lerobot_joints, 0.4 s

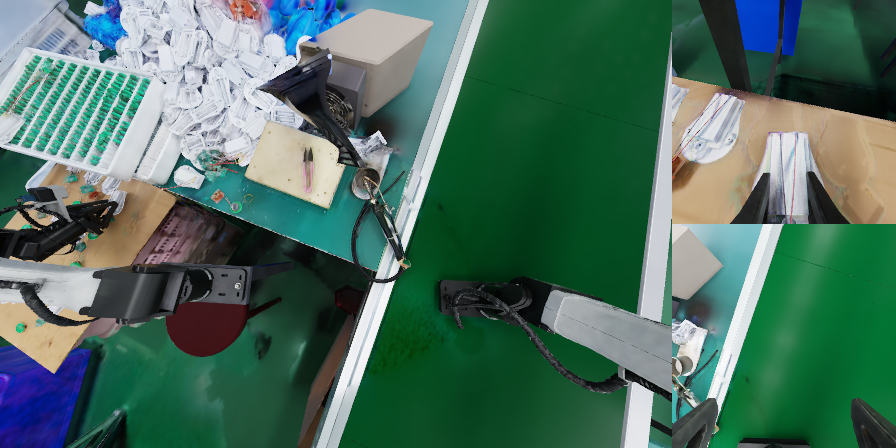R joints -12 78 98 -84 -7 -10, 276 -350 306, 44 3 -90, 0 -100 -3, 94. L joints 83 160 108 -50 58 99, 196 720 -98, 83 -22 -52, -21 -97 8, 25. Camera 74 4 442, 17 3 -99, 5 -100 -2
{"right_j1.pos": -12.4, "right_j2.pos": 77.8, "right_j3.pos": 97.6, "right_j4.pos": -84.3, "right_j5.pos": -6.7, "right_j6.pos": -10.2, "right_grip.pos": 100, "left_j1.pos": 82.8, "left_j2.pos": 159.8, "left_j3.pos": 107.7, "left_j4.pos": -50.1, "left_j5.pos": 57.8, "left_j6.pos": 98.9, "left_grip.pos": 27}

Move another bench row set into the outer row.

{"right_j1.pos": -12.4, "right_j2.pos": 77.8, "right_j3.pos": 97.6, "right_j4.pos": -84.3, "right_j5.pos": -6.7, "right_j6.pos": -10.2, "right_grip.pos": 100, "left_j1.pos": 90.3, "left_j2.pos": 148.5, "left_j3.pos": 93.0, "left_j4.pos": -30.8, "left_j5.pos": 58.5, "left_j6.pos": 87.0, "left_grip.pos": 0}
